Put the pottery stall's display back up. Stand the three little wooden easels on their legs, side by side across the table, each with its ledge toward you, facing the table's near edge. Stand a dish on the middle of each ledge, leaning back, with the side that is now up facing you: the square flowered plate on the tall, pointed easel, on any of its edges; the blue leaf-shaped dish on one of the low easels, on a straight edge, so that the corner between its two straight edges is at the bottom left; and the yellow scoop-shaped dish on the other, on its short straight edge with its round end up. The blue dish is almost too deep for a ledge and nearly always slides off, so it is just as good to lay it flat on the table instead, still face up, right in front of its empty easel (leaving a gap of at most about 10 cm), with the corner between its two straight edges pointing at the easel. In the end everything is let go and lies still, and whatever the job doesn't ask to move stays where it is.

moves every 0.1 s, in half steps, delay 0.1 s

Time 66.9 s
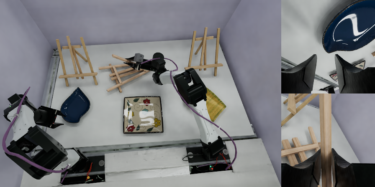C562 R470692404402489519522452585016 L394706319508596526527473592036

R504512506498504496484
R504500506
R504488504
R506460506500504498490
R508434507502504498490
R507404517502510494490
R506378525505516492490
R503362538509528487490
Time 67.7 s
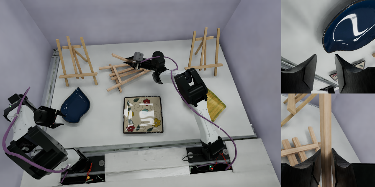C562 R470691405402493520521455587016 L394706319508596526527473592036

R500352548515538483490
R500360546516546475490
R505378542515552467490
R518400531514554455490
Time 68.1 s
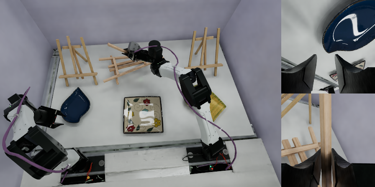C562 R467677412407502536530450581016 L394706319508596526527473592036

R530414524514556447490
R547420510517556441490
R560418499519554437490
R576410482521550431490
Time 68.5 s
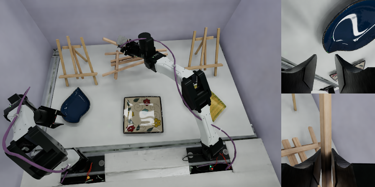C562 R467673414421524556534440573016 L394706319508596526527473592036

R584398474524546430490
R599392464524542428490
R610388456524538426490
R618398449520532423490
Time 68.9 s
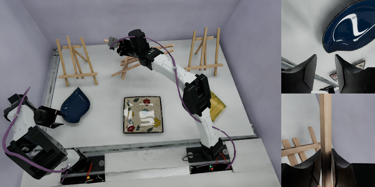C562 R474668410443544569523427565016 L394706319508596526527473592036

R621406443518526421490
R617426441514518419490
R613442441509512416490
R601464444505506416490
